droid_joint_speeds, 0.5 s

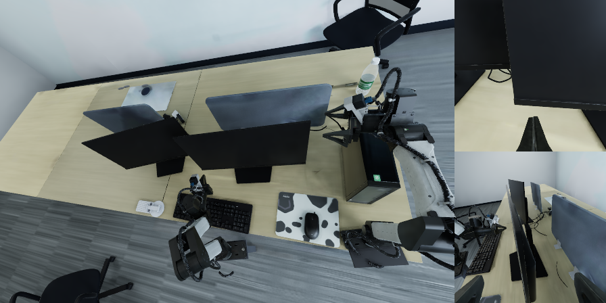R joints -10 83 81 -30 -77 -25, 351 -204 375, 35 93 -11, 93 -36 -11, 93. L joints 20 79 13 55 24 5, 349 364 128, 98 -8 -19, -8 -100 1, 0. Camera -5 0 973, 48 23 -85, -8 -95 -30

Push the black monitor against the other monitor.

[-0.01, 0.00, 0.00, 0.00, 0.01, 0.02, 0.00, 0.00, 0.00, 0.00, 0.00, 0.00, 0.00, 1.00]
